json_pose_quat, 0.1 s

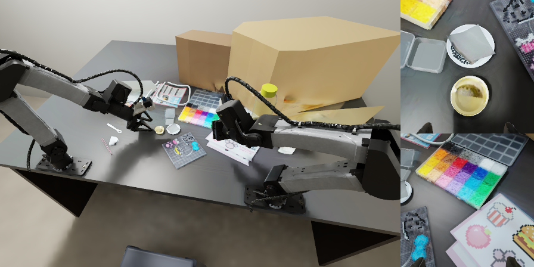R 191 -188 138, 71 38 -59, 42 -90 -7, 63. L 229 123 50, 23 -67 -70, -94 -34 1, 58. Camera -326 -203 672, 65 12 -75, 18 -98 0
{"right": {"position": [0.191, -0.188, 0.138], "rotation": [0.129, -0.875, -0.179, -0.432], "gripper": 0.063}, "left": {"position": [0.229, 0.123, 0.050], "rotation": [0.227, 0.756, -0.530, 0.311], "gripper": 0.058}}

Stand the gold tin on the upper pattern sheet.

{"right": {"position": [0.175, -0.238, 0.132], "rotation": [0.094, -0.909, -0.174, -0.367]}, "left": {"position": [0.232, 0.108, 0.048], "rotation": [0.225, 0.757, -0.529, 0.312]}}
